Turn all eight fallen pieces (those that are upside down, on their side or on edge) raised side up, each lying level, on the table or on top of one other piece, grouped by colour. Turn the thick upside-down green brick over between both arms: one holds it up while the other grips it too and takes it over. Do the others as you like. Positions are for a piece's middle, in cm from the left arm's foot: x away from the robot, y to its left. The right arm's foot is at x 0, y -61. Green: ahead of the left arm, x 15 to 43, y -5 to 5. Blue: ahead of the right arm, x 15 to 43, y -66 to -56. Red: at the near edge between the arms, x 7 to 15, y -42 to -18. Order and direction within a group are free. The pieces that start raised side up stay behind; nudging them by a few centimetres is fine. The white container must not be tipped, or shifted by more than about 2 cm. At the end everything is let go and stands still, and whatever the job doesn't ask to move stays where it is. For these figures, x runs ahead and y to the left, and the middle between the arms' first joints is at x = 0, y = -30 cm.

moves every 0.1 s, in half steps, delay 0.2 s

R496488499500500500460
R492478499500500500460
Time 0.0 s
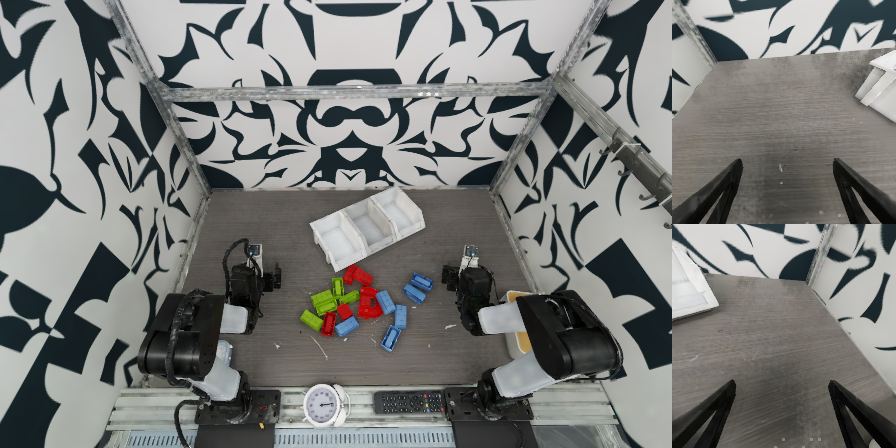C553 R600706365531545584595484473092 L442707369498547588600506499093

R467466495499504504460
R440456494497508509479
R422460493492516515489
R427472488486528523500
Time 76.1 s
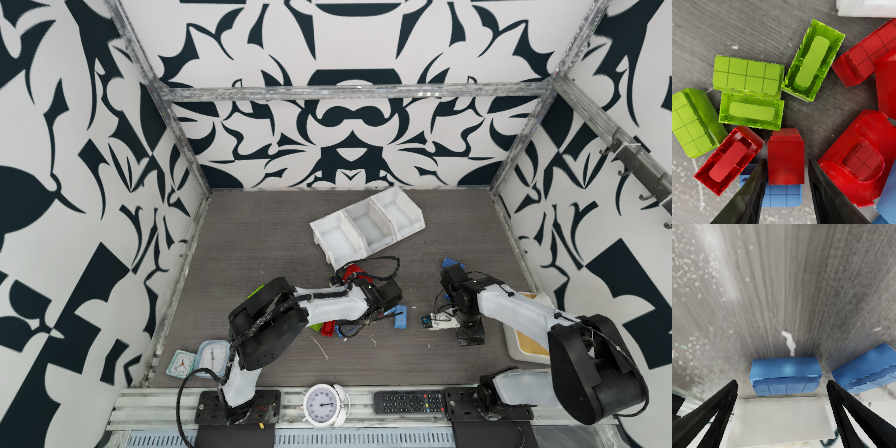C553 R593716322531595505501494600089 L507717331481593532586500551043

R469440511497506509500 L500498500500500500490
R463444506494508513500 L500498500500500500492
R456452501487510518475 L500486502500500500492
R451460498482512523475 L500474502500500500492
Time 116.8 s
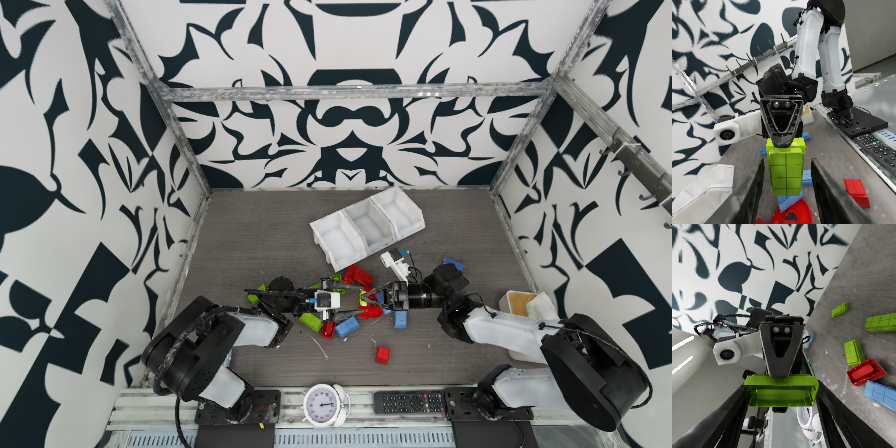C553 R516668324400504500504592538063 L517667323600492498501540408048

L500500502498500500474
L500500500498500500474
L500500500500500500487
L500500500500500500492
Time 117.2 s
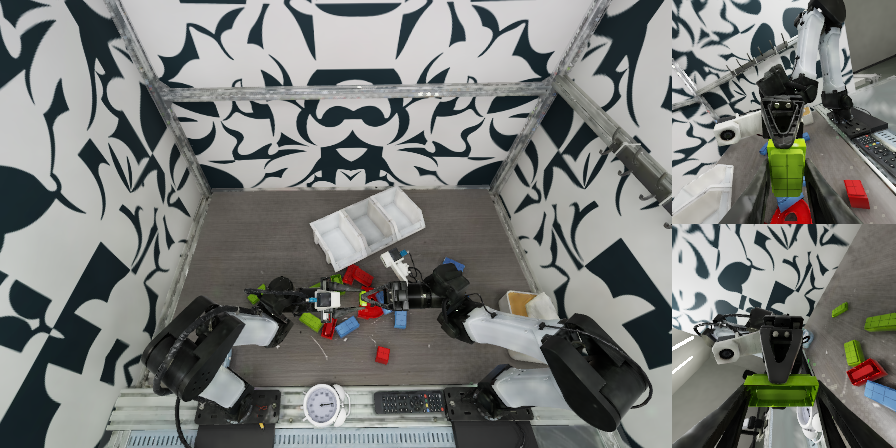C553 R516668324400504500504592538063 L517667323600492498501539408033

L500500500500500500492
L500500500500500500492
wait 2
R500500500500500500527
R500500500500498500527
R500500500500500500518
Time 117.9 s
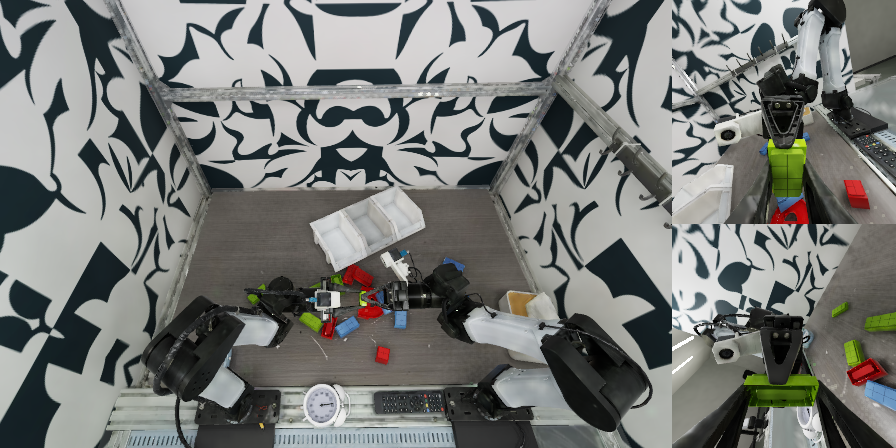C553 R516668324400504500504592538067 L517667323600492498501539408031

hold
hold
hold
R510498500 L488502504
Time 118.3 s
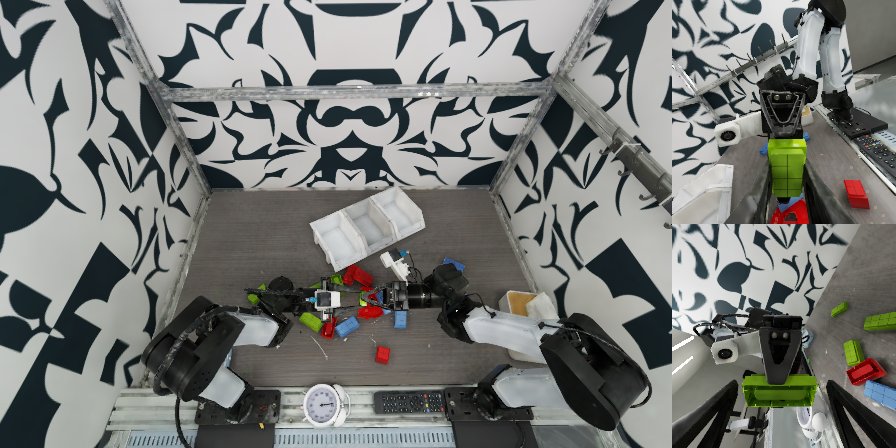C553 R516669324400504500504593538088 L517667323600492498501539408031

R520498501 L477506506
R525506506502500498500 L458514515501496504490
R526508508501498496500 L444524519499492506490
R516514510505498491500 L437534521498482514490
R506520511508498485500 L436538517499476520490
R496520513509500478462 L438538516502470526490
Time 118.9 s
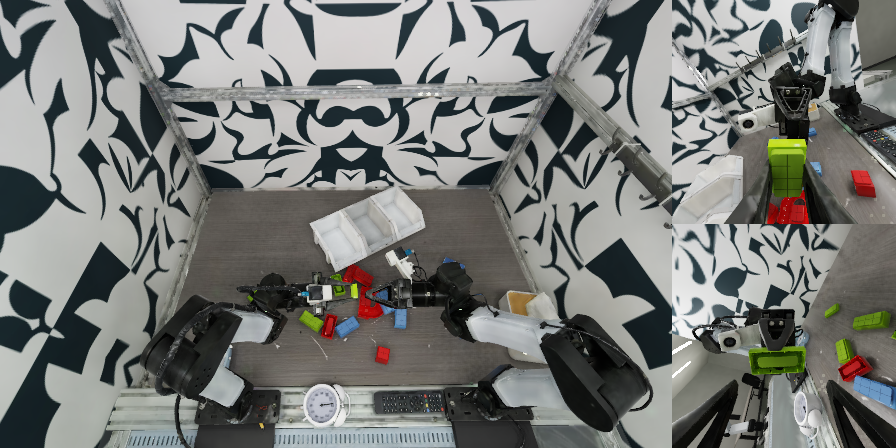C553 R520671326400507503507593535088 L511668329600493505508539408031

R489516520512502472462 L439550522499466533490
R486514525513506467480 L440568530492464540490
R488520526514508463500 L437580535487462543490
R487526520512508462500 L437582537486464547490
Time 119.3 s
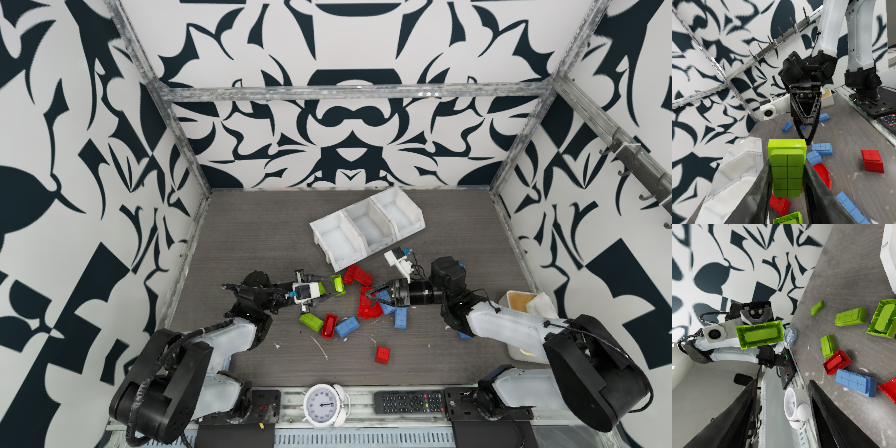C553 R520676329402518505519592535051 L501668333598501521519545413031

R488528522512508460500 L437574537488466549490
R486528523512508460500 L437564537490470552490
R486530525512508460500 L435562535490472552490
R486534527509510458500 L433564534489476555490
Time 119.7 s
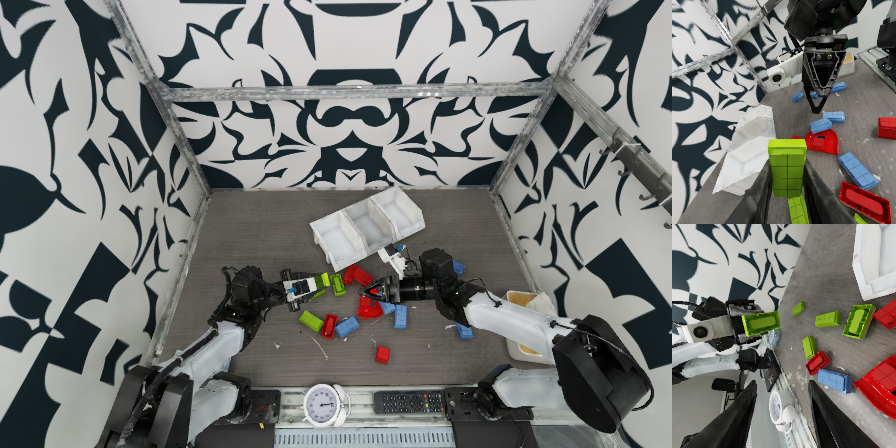C553 R518679332407535510536585538051 L492675340589521540527546416031

R488532526509510458500 L432562530489480557490
R486528527510510460500 L432560528487484557490
R487526529510510460500 L431562526483488558490
R487526529510510460500 L431562526481490558490
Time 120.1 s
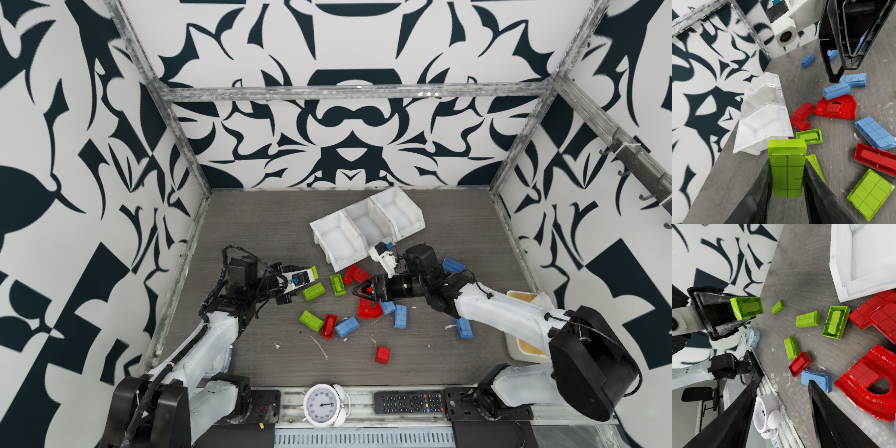C553 R515684335417553515554575538051 L482681348575542551527551418031

R487524529510510460500 L431560524479494558490
R488522526510510460500 L433558521479498556490
R488522526510510460500 L430554520477500557490
R488522528510510460500 L430554518473504555490
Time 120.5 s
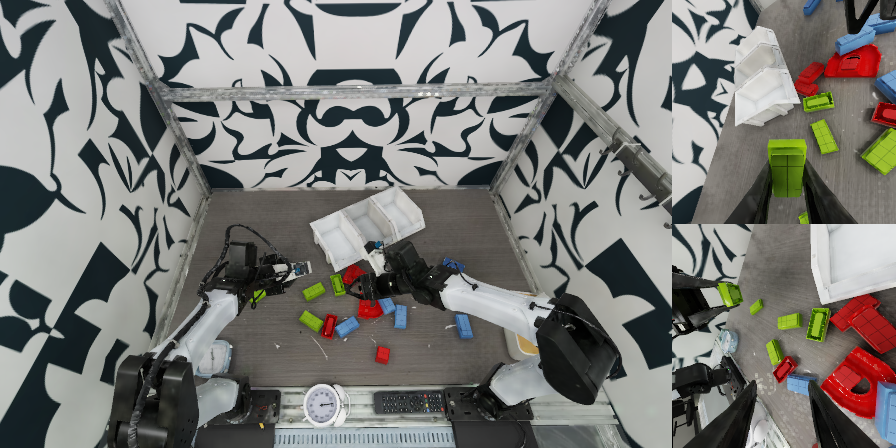C553 R513689339429568520570562537051 L473687355557564552519551416031

R488522528510510460500 L430552516471508556490
R490522526510510460500 L429550514468510552490
R490522526510510460500 L431550510466514550490
R492522524510512460500 L430550506463516547490
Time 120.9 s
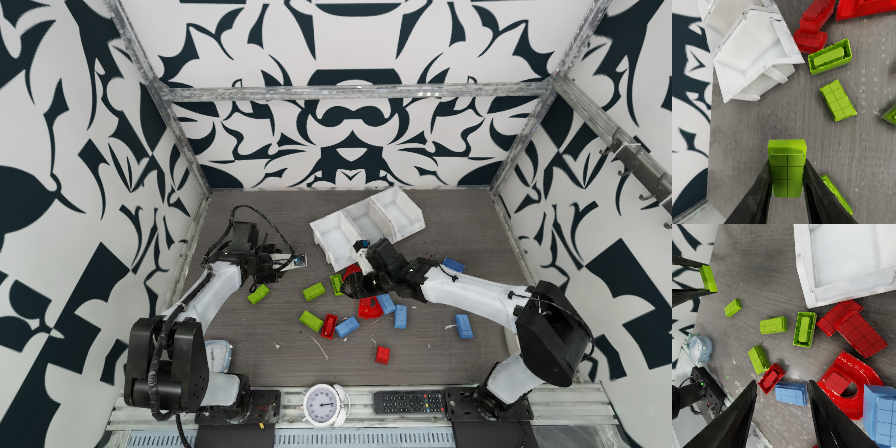C553 R510694342445580525582546535051 L463693362538581544507545411031

R492522526509512458500 L432550503459518545490
R494522523508512460500 L431550501457522544490
R495520521506514463500 L437546496454522540490
R503512516505512471500 L450536482462520529490
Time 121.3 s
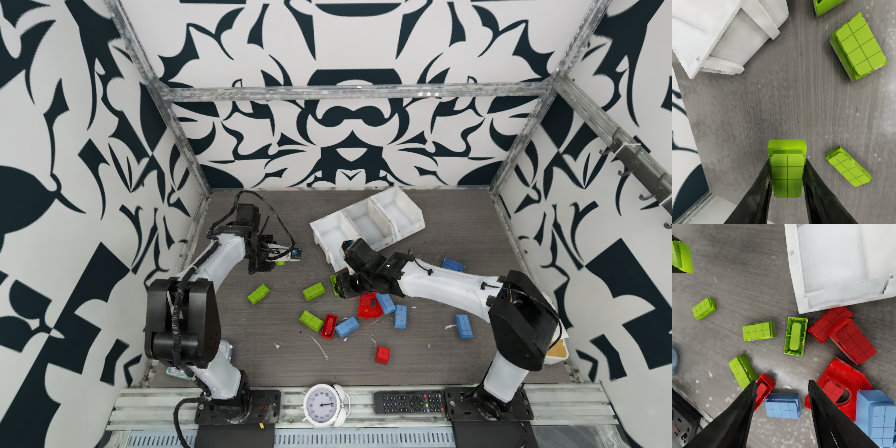C553 R506698345462588530590528534051 L454699370520593531493533406031

R504510512504510477500 L459532472465518522490
R504508510503508481500 L464528469466516516490
R500508510504508485500 L468528477468514513490
R495506509502506488500 L470528479471512511490
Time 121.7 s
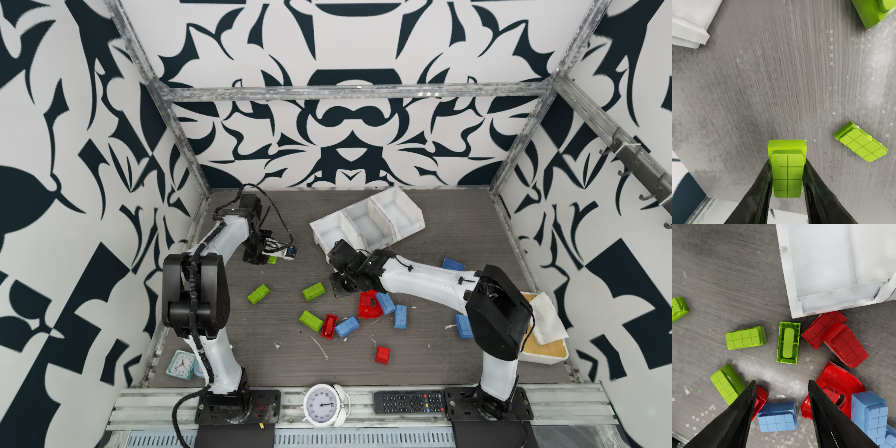C553 R505702348476591533594514531051 L447704374507598518482519403031

R497502505502504489500 L479522469473510509490
R495500507503504493500 L485520468477510506490
R497502505503504493500 L487518470479508506490
R495504505503504495500 L487522470480508503490
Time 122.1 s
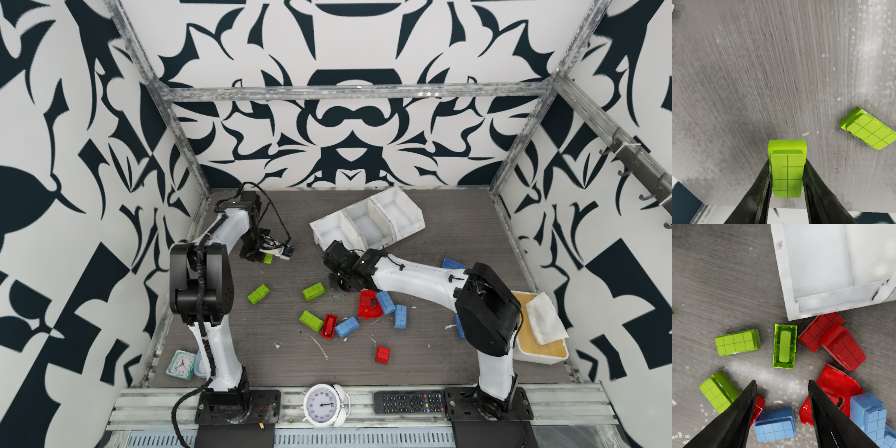C553 R505704349481592533595509529051 L443707376502599511478511403031

R493506505501504496500 L487524472480506503490
R493506505 L487524472480506503490
R491500506 L491518473482506501490
R493496505 L495512470484504501490
